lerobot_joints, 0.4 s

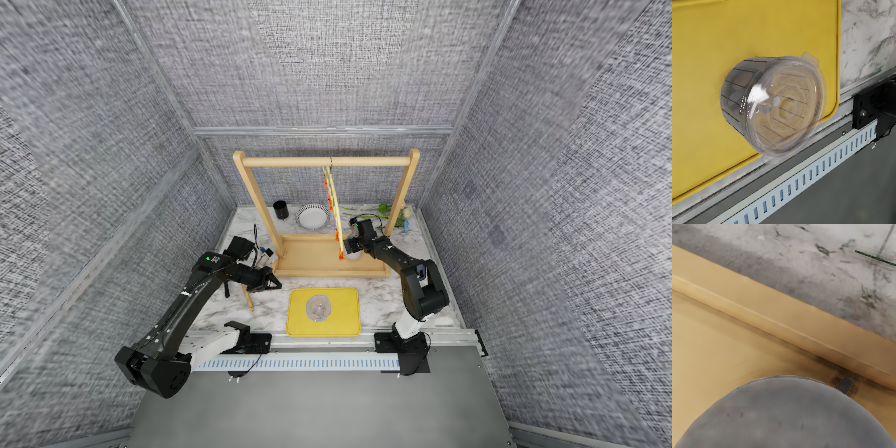R joints 20 96 62 -16 -3 -3, 409 -144 107, 59 27 -76, 41 -91 0, 92. L joints -16 61 62 -78 41 -17, 146 150 216, 0 -68 -74, -7 -73 68, 0. Camera -125 -58 892, 63 0 -77, -1 -100 -1
{"right_j1.pos": 20.1, "right_j2.pos": 95.6, "right_j3.pos": 61.9, "right_j4.pos": -16.1, "right_j5.pos": -3.1, "right_j6.pos": -2.7, "right_grip.pos": 99, "left_j1.pos": -15.6, "left_j2.pos": 61.2, "left_j3.pos": 62.4, "left_j4.pos": -77.6, "left_j5.pos": 40.5, "left_j6.pos": -16.6, "left_grip.pos": 0}

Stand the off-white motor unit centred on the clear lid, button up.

{"right_j1.pos": 20.3, "right_j2.pos": 95.4, "right_j3.pos": 61.8, "right_j4.pos": -15.8, "right_j5.pos": -2.5, "right_j6.pos": -3.0, "right_grip.pos": 55, "left_j1.pos": -15.6, "left_j2.pos": 61.2, "left_j3.pos": 62.4, "left_j4.pos": -77.6, "left_j5.pos": 40.5, "left_j6.pos": -16.6, "left_grip.pos": 1}
